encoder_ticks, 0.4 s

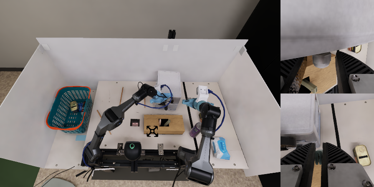R joints -17 54 -69 12 66 -10, 268 -314 442, 70 -1 -71, -9 -99 -7, 11. L joints -48 125 -122 -22 59 -41, 328 -194 306, 12 -61 -78, -5 -79 61, 44. Camera -193 -8 1178, 56 1 -83, 1 -100 0
1852,2663,1266,2188,2796,1930,11,1497,3472,661,1797,2716,1576,44

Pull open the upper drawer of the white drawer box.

1852,2663,1267,2188,2796,1930,0,1497,3473,658,1797,2716,1577,0
